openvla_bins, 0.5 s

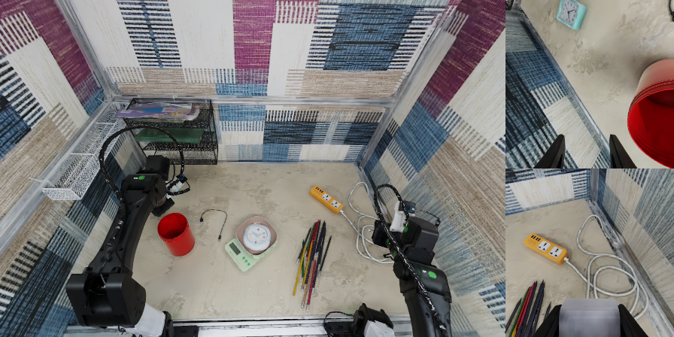R 428 183 707, 25 -22 94, 95 25 -20, 50. L -332 120 755, -37 33 87, 68 73 2, 38. Camera 872, 2 -67 -74

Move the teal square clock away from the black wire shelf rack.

128 128 128 128 128 128 21 111 117 210 178 120 46 164
